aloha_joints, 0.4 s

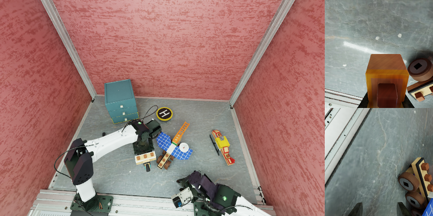R joints 60 26 19 -42 -4 -66, 90 -135 86, 27 59 -76, 71 41 57, 44. L joints -46 105 87 -73 0 -65, 235 62 119, -2 0 -100, 32 -95 0, 31. Camera -78 -48 896, 63 3 -77, 6 -100 1
[-0.801, 1.825, 1.522, -1.265, 0.001, -1.132, 0.33, 1.042, 0.455, 0.329, -0.725, -0.068, -1.148, 0.47]

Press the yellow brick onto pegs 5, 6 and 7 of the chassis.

[-0.955, 1.934, 1.678, -1.301, -0.009, -0.912, 0.00, 1.042, 0.455, 0.329, -0.725, -0.068, -1.148, 0.47]
